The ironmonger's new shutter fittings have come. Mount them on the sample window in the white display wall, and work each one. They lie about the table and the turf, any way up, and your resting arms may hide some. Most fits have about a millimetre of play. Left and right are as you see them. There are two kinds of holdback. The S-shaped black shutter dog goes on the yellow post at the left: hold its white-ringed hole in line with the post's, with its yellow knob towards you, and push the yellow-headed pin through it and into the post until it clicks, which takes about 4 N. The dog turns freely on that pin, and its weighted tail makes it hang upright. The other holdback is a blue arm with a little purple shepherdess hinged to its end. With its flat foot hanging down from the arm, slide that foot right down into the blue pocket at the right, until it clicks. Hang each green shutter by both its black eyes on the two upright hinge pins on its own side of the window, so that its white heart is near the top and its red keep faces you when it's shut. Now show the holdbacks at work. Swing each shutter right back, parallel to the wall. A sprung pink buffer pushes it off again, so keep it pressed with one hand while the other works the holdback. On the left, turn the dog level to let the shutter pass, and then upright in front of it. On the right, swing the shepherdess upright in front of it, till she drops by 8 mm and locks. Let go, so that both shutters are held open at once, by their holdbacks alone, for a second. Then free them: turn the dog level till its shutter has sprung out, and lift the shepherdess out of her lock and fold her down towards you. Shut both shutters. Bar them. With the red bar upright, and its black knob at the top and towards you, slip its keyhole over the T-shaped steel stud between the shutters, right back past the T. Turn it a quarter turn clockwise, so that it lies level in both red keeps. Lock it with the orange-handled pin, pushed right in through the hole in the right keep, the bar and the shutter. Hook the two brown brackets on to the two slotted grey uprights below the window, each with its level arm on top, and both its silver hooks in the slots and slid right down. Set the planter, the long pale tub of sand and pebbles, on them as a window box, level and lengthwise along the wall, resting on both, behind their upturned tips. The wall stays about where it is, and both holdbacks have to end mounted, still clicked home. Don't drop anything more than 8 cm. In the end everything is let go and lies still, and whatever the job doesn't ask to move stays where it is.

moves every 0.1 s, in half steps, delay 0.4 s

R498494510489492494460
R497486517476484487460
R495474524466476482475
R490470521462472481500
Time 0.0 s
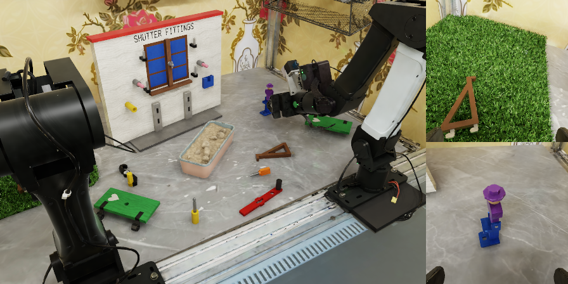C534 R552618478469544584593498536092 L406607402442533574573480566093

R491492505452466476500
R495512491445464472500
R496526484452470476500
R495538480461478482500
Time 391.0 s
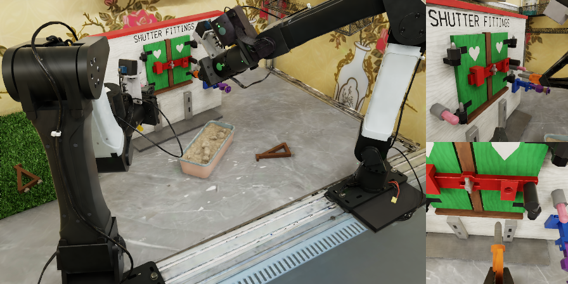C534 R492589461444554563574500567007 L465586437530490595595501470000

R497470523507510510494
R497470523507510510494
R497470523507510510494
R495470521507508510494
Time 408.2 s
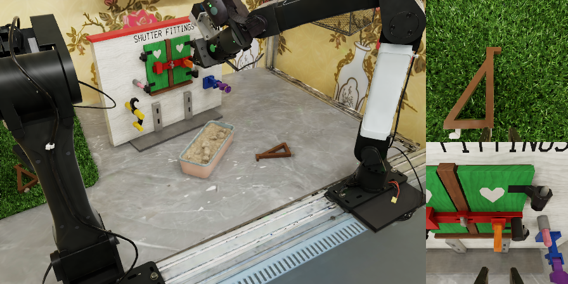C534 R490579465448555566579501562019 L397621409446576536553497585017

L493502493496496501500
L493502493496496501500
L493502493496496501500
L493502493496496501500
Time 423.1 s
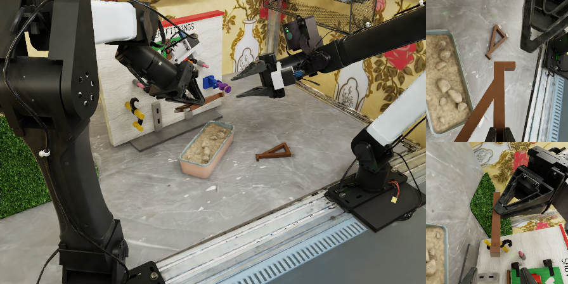C534 R513581425408520467470409529036 L495584415567570525567458439008

hold
hold
R478506494
R456510486499500499500
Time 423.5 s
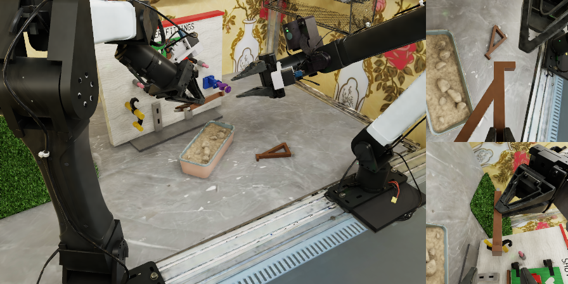C534 R513581425408520467470409529036 L495584415567570525567458439008

R461510491
R462508498499506499500
R463504502499510501500
R462504501499508501500
R463504499499508501500
R472504505500508500500
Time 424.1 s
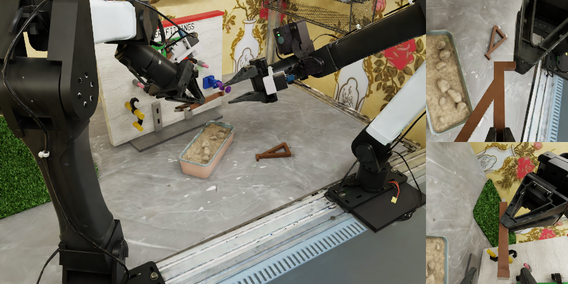C534 R508583421409521463468410529036 L495584415567570525567458439008

R474500505501508501500
R483498508501508501500
R484496507501506501500
R483498505500506503500
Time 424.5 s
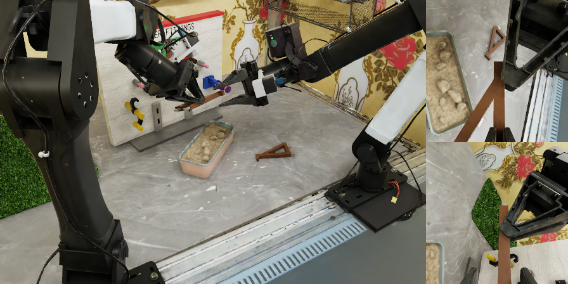C534 R503584420409521464468410530036 L495584415567570525567458439008

R480500502
R482500501
R487498504
R493496507
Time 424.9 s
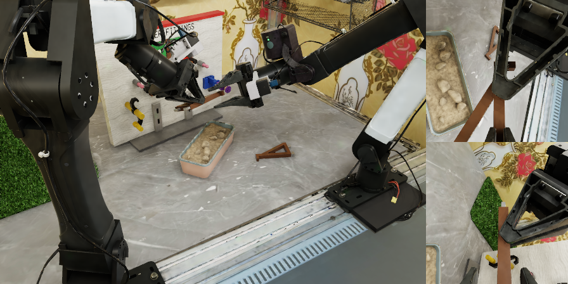C534 R500585419409521465468410530036 L495584415567570525567458439008

R494496508
R497498508
R497498508
R497498506
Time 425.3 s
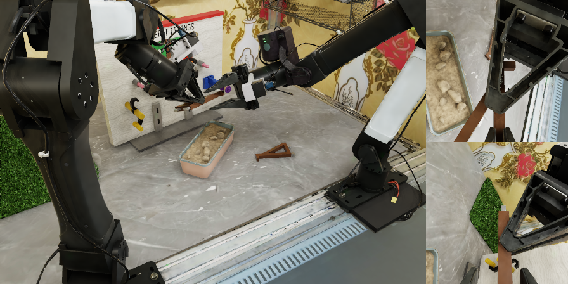C534 R498585418409521465468410531036 L495584415567570525567458439008

R497498506
R496498507
R497498506
R497498506
R497498506
R497498506
R497498506
R497498506
R497498506
R497498506
R498500504
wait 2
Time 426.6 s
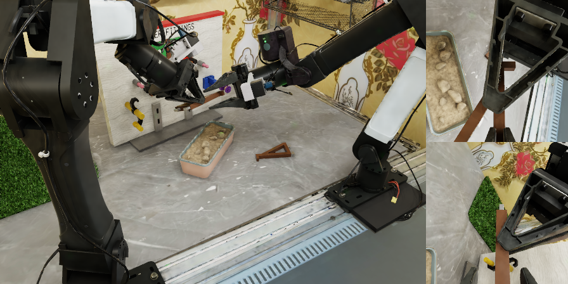C534 R498585419408520466469410531036 L495584415567570525567458439008

hold
R501500501500500500463
R501500501500500500463
R500500500500500500485
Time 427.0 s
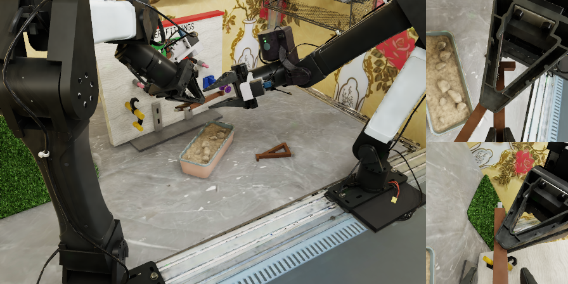C534 R497585419408520467469410531036 L495584415567570525567458439008

R501502501500500497490
R501502501500500497490
R501502501499500499490
L500500500500500500514
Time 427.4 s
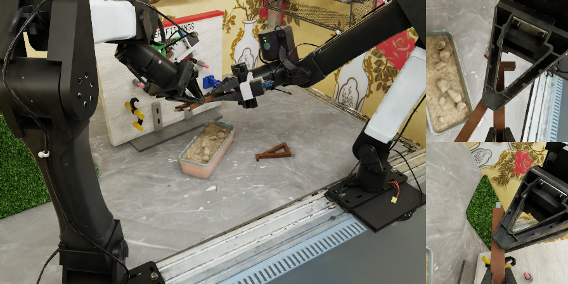C534 R497585419408520467470410531011 L495584415567570525567458439008

L500500500500500500512
L500500500500500500510
hold
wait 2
L482482495
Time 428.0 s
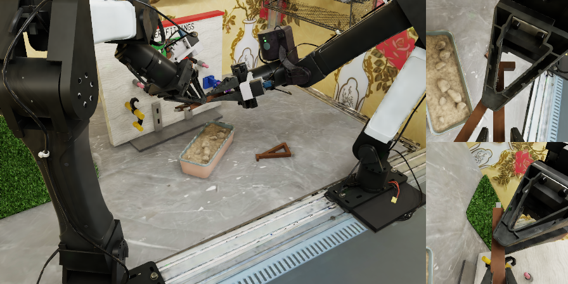C534 R497585419408520467470410531011 L495584415567570525567458439020

L462466489
R498508504490510493490 L451452480
R497514508482520487490 L441450473
R494520517474530481490 L462472472493502501500
R494524520469534479490 L482492473492504500500
R498526524467538479490 L495510477490504501500
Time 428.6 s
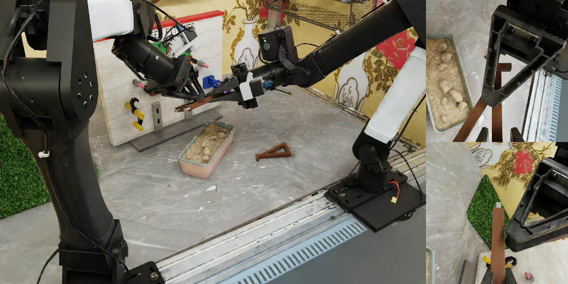C534 R497585419408520467469411532011 L492579415567569527567459438020

R501526527467540479490 L496512484492502500500
R502528528465542481490 L497510489492500500500
R504528527466542482490 L497510491494500500500
R505530528465544484490 L496510493494500500500
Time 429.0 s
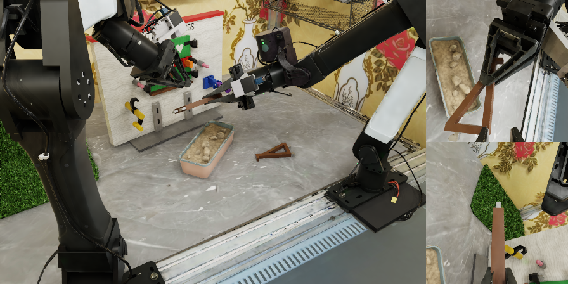C534 R495588422406525477466419548011 L487573413567569527567460437020

R506530530466544485490 L496510493494500500500
R509530533468546487490 L496510493494500500500
R511528534468546487490 L496508493494498500500
R511530534468546489490 L496510493494498500500
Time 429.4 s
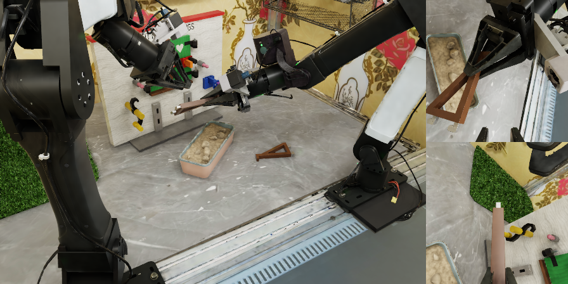C534 R494591426406531490470431567011 L487574413567570526567460437020

R512530536468548489490 L496508493494498500500
R510528537469548494490 L496510493494498500500
R512530538469548494490 L496510493493498498500
R510530540470550495490 L496524507503488503500
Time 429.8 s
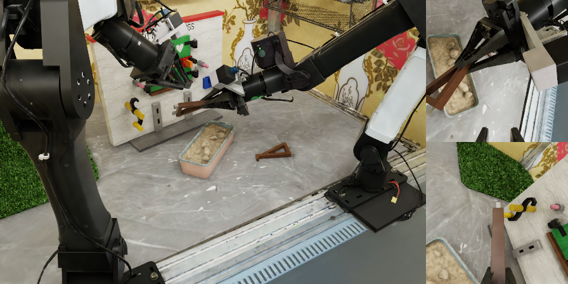C534 R494594431407538504481445582011 L487574413567570527567460437020

R512530541470550495490 L495536524513478505500
R512526541472550499490 L492548538521468508500
R512520544473552501490 L487548556527460511500
R509514547476552504490 L483546569532456511500
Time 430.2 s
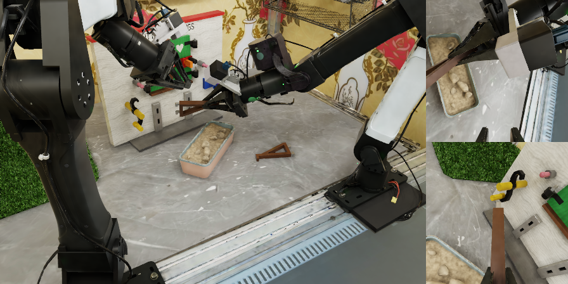C534 R495597436411542518499459591011 L487574413567569527567460437020

R509510547477552505490 L480542577535454511500
R507502548479552509490 L477538580537452509500
R507500548480554511490 L475534581538450511500
R507498548483554514490 L474530580539448509500
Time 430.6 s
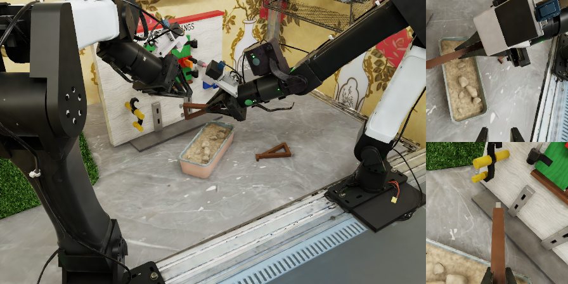C534 R496602440417548529517471594011 L488580414562568540574467442020

R509500550483554514490 L473526579542448509500
R510498551486554514490 L470524579544448508500
R513496551487556515490 L467522578544448508500
R509498553490554518490 L467524578544446508500
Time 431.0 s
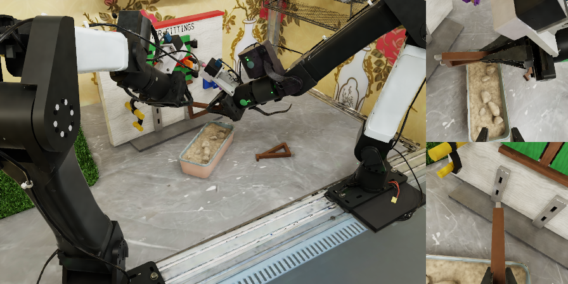C534 R498605446426552542539483590011 L487588422550564559585478452020

R507504554490552518490 L467532576541446508500
R500516552494540514490 L466530566539448507500
R493516545500528514490 L463522557538452505500
R489510538504518513490 L463512549534456504500
